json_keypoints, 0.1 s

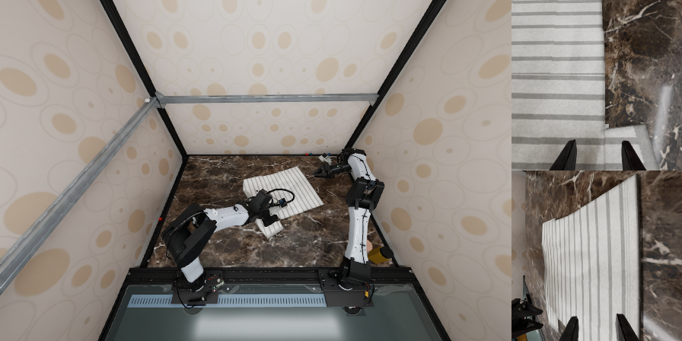R 502 -298 88, 12 79 -60, 20 -61 -77, 31. L 261 -41 58, 19 -65 -74, -95 -31 2, 37. Camera -57 63 797, 64 0 -77, -1 -100 0
{"right": {"points": [487.2, -392.8, 159.9, 496.5, -282.2, 107.6, 506.6, -313.6, 68.3]}, "left": {"points": [238.0, 36.2, 146.4, 234.1, -50.4, 58.6, 288.6, -32.4, 57.1]}}

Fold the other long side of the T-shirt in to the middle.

{"right": {"points": [487.5, -392.9, 159.9, 496.8, -282.2, 107.6, 507.0, -313.7, 68.1]}, "left": {"points": [241.1, 21.8, 149.0, 240.2, -67.2, 63.4, 295.3, -48.4, 63.0]}}
